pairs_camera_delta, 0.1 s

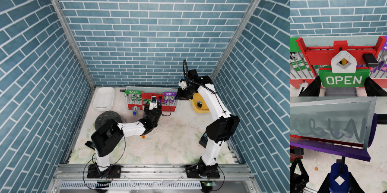R 230 13 843, -34 38 86, 94 17 29, 27. L 56 46 864, 6 -65 76, 100 5 -3, 71. Camera 893, 1 -64 -77

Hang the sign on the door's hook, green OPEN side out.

R: position x=+0 y=-5 z=+4 rotation rx=+0.1 ry=+0.2 rz=+0.3 grip=-27 | L: position x=-3 y=+0 z=+2 rotation rx=+1.2 ry=-0.7 rz=+0.6 grip=-41
